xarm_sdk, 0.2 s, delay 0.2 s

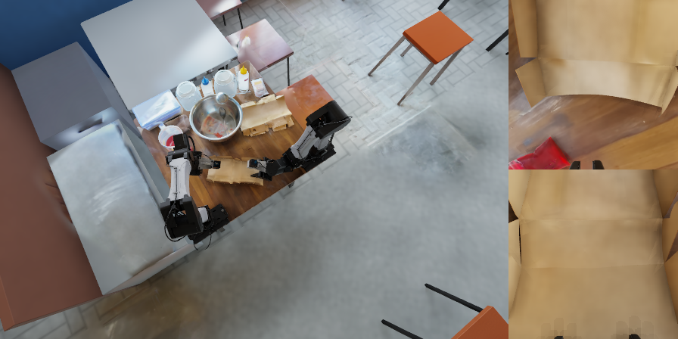R 84 -1 16, 47 63 -63, 80 -60 -1, 41. L 220 199 91, 11 -23 -97, -78 59 -23, 9. Camera -205 188 1128, 25 -17 -95, -55 -84 0
right.set_servo_cartesian([83.5, -0.7, 15.7, -179.5, -51.3, 52.7])
right.set_gripper_position(365)
left.set_servo_cartesian([219.8, 198.5, 91.1, -166.6, -6.5, -128.6])
left.set_gripper_position(83)

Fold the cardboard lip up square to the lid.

right.set_servo_cartesian([82.5, -5.8, 9.0, -180.7, -49.6, 54.0])
right.set_gripper_position(363)
left.set_servo_cartesian([266.0, 172.8, 93.1, -150.0, -8.1, -131.6])
left.set_gripper_position(0)
